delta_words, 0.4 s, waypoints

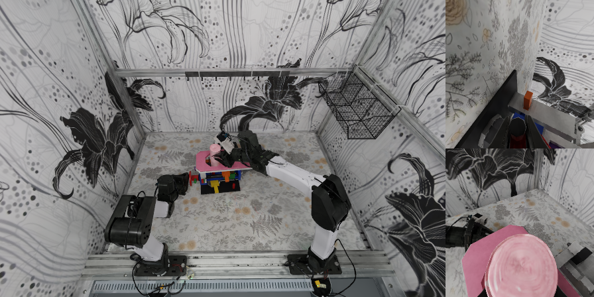R -30 657 520, -82 42 38, 45 7 89, 40. L -188 816 502, 30 41 86, -3 -90 44, 14. Camera 895, 0 77 64, 100 1 0

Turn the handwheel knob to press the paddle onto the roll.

R right 0 tipaway 0 close 40 L down 12 away 8 tipnear 3 cw 2 tipleft 1 close 14
